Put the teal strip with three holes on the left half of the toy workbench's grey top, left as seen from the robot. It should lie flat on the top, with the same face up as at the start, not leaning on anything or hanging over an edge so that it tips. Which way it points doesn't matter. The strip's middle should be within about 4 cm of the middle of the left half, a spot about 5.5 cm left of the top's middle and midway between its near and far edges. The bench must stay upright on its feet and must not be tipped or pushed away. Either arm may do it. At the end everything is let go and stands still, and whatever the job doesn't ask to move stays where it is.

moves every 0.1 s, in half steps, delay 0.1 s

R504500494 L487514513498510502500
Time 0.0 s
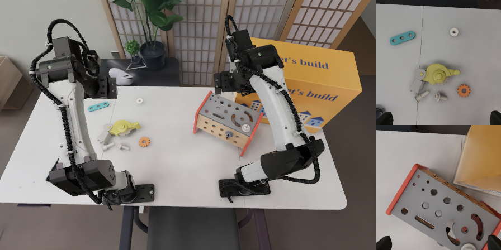C560 R539642367500593537600498505094 L422646364497587548600503500094

R507500488 L472528526496520504500
R516498475 L450552548492536505500
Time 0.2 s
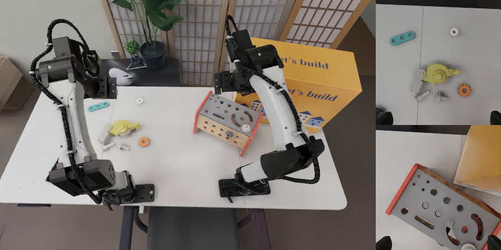C560 R539643366500593537600498505094 L422647365497588548600504498094

R525492464 L437572565490550505500
R534488448 L434582575492562505495
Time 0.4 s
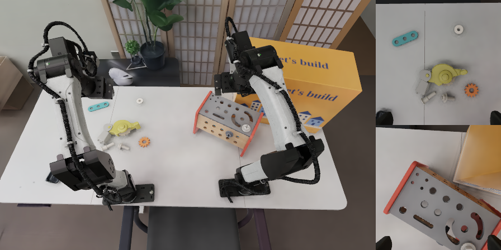C560 R540644366500593536600498505094 L417651368498590544600505492094

R537486437 L438582578494570506495
R537490429 L442578578498574506495
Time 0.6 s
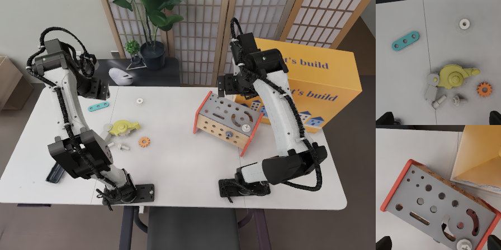C560 R543642363501592538600498504094 L410659374503592538598505480091

R538494427 L442570578500574506500
R533498430494496500500 L440564578502574506500
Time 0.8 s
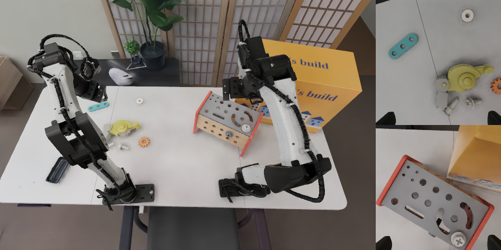C560 R546641359501592540600498503094 L406668379508594533593504464088

R531500434494494500500 L440566574502572506500
R522502446494494500500 L443576568500570506500
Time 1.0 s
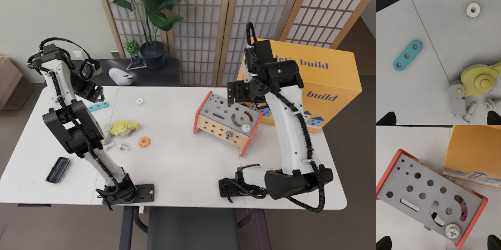C560 R549641355501592540600498502094 L400675386512595529586505449088

R514504453494494500500 L445584560496570504500
R505504466494494500500 L448590554494570504494
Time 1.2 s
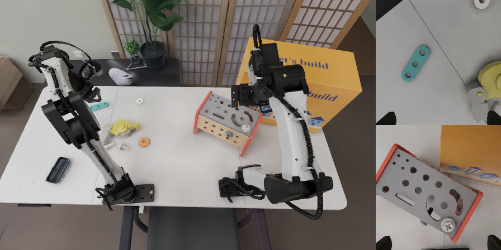C560 R552640352501592540600498502094 L396682393514596525577506436088

R502504474494494500500 L450594548492568503494
R502504480494496500500 L460590529488564501495
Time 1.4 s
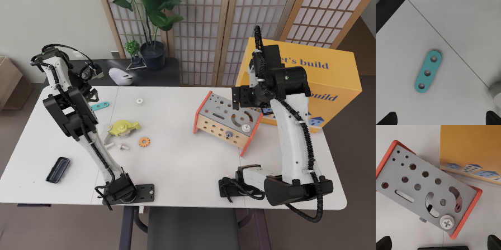C560 R552640351501592540600498504094 L391690400515596523565508425084

R502504480 L467586516484558501500
R499502482 L476572498484548501500
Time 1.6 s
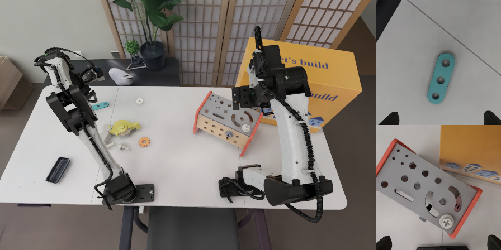C560 R552640350501592539600497504094 L388698405516597520553509416082

R499502482 L485562489482540501500
R499502484 L494546477482530497500
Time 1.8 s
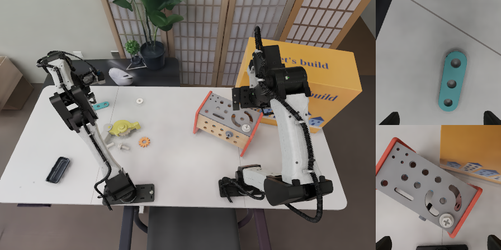C560 R552641350501592538600497504094 L385703408516597517543509410081

R501500488 L496534478484524497500
R501498492 L504524472484516495500
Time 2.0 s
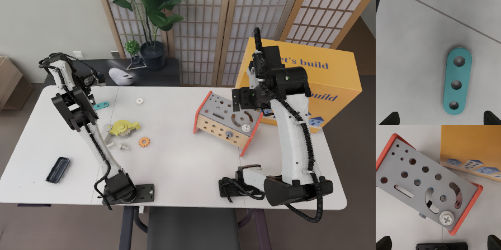C560 R552641349501593537600497505094 L384707409515598515536508407081

L506516470484510493500
L508510471486506493500
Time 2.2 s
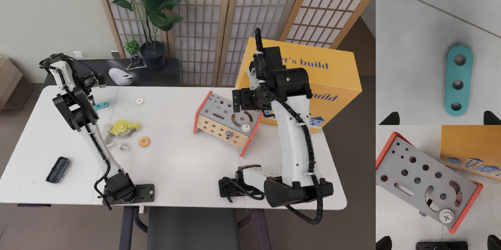C560 R552641348500593537600498505094 L384708409515598514533508406081

L510510473487504491500
L510512471487502491500
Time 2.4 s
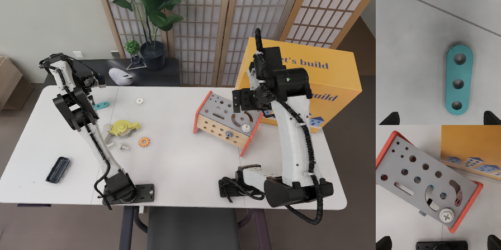C560 R552641348500593537600498505094 L384708409515598514532508406081

L510512471487502491500
L508512475488500493500
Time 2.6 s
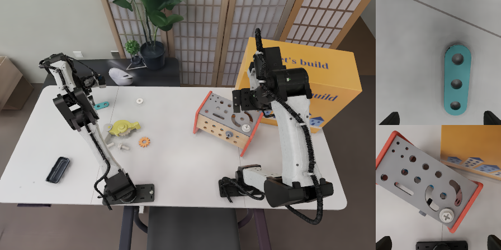C560 R552641348500593537600498505094 L384708408516598512531507405081

L506510478490500493500
L505506486492500495500
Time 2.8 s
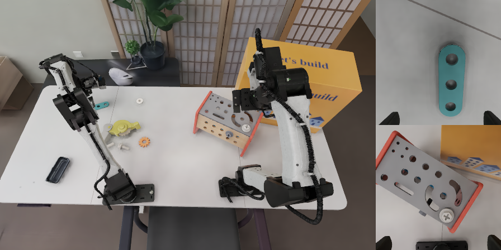C560 R552641348500593537600498505094 L385709407517598510531504405081

L505502492
L504500498
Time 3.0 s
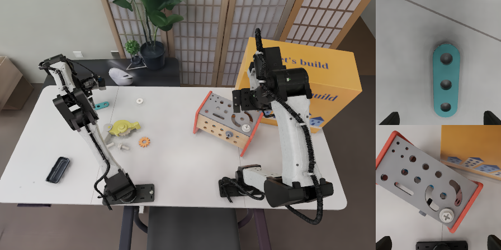C560 R552641348500593537600498505094 L385710405518598508531502405081

L502496500
L502494502
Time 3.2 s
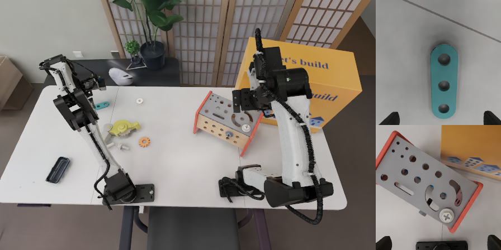C560 R552641348500593537600498505094 L385710405519598507531500405081

L500496502
L500496502
L500496502
L500496502
L500496502
L500496502
L500496502
L504504502
L510514503
L512526501
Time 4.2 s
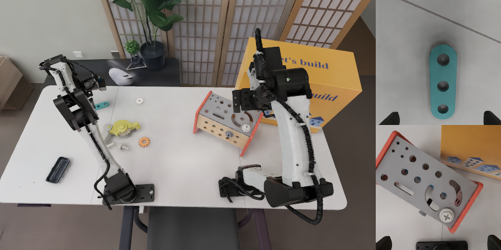C560 R552641348500593537600498505094 L386711404520598505531499405081

L509522509508500505500
L503504518514498507500
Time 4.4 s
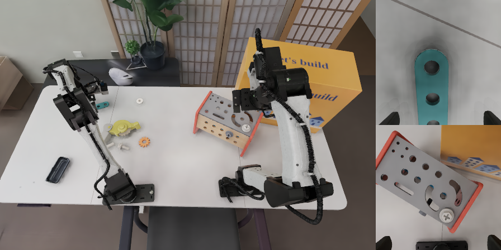C560 R552641348500593537600498505094 L387717402523597501531493405081

L500492526517498509500
L498492528515498509500
